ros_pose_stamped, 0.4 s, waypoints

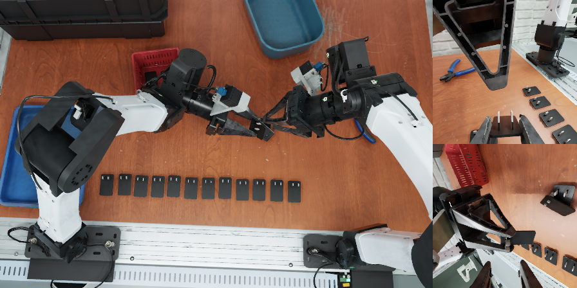R 254 -115 148, -1 72 -69, -19 -68 -71, 31. L 255 -77 109, -30 -94 -17, -95 31 1, 29. Camera 8 4 855, 26 -1 -96, 4 -100 2
right_pose: {position: {x: 0.2540, y: -0.1148, z: 0.1481}, orientation: {x: -0.916, y: 0.088, z: 0.041, w: 0.390}}
right_gripper: {position: 0.0313}
left_pose: {position: {x: 0.2546, y: -0.0771, z: 0.1086}, orientation: {x: 0.453, y: -0.618, z: 0.377, w: 0.520}}
left_gripper: {position: 0.0287}

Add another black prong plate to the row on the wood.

right_pose: {position: {x: 0.2504, y: -0.0927, z: 0.1223}, orientation: {x: -0.916, y: 0.088, z: 0.041, w: 0.389}}
right_gripper: {position: 0.0303}
left_pose: {position: {x: 0.2544, y: -0.0769, z: 0.1082}, orientation: {x: 0.454, y: -0.618, z: 0.375, w: 0.521}}
left_gripper: {position: 0.0226}
